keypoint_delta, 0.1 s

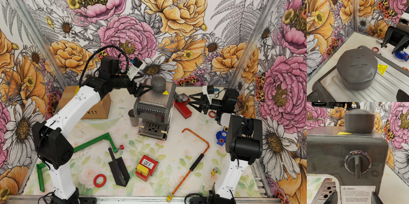R 184 657 556, -96 0 27, 27 -1 96, 41. L -41 547 574, 83 38 39, 43 -1 -90, 95. Camera 883, 0 77 64, 100 1 0

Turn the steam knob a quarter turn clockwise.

R498499501501500504498500495 L500498500502498496499497504
